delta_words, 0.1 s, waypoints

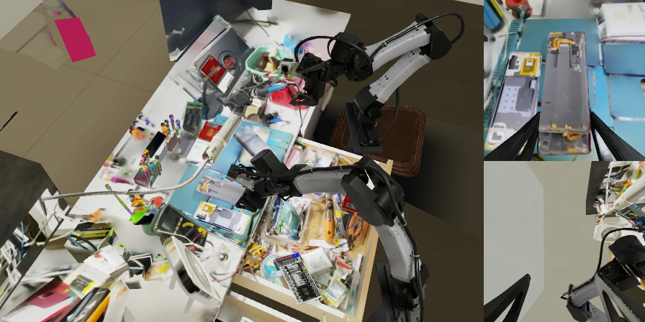R 143 780 803, -71 -20 -67, -6 97 -23, 90. L -1 1114 671, -61 76 22, 34 0 94, 66. Camera 1140, 0 81 59, 100 0 0

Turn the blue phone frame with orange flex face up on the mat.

R right 0 tipaway 0 open 1 L left 3 down 9 away 2 tipleft 1 close 11
